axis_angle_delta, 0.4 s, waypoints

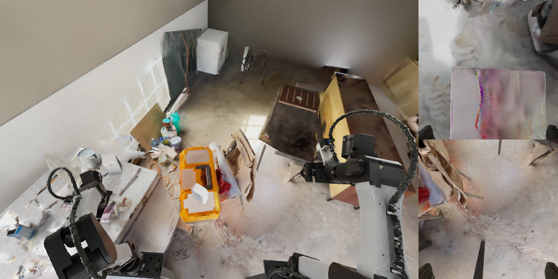R 278 -356 318, 48 -1 -88, 1 -100 1, 93. L 176 522 84, -2 43 -90, 100 3 -1, 93. Camera -59 24 865, 66 3 -75, 5 -100 1

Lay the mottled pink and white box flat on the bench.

left position: 0.5 -0.1 -1.9; rotation: -0.79 0.54 -0.28 3.7
